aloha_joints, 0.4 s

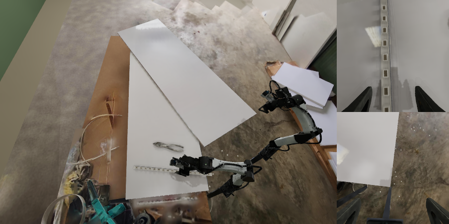R joints -12 76 98 -84 -7 -12, 272 -269 322, 48 2 -88, 4 -100 0, 94. L joints 45 94 88 -45 -1 -1, 312 542 245, 44 46 -77, 72 -70 0, 62. Camera 127 753 1402, 42 -31 -85, -59 -81 0
[0.778, 1.636, 1.544, -0.788, -0.014, -0.015, 0.66, -0.209, 1.326, 1.713, -1.465, -0.116, -0.216, 1.00]

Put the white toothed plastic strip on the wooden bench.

[0.789, 1.646, 1.574, -0.752, -0.031, -0.037, 0.65, -0.209, 1.326, 1.713, -1.465, -0.116, -0.216, 1.00]
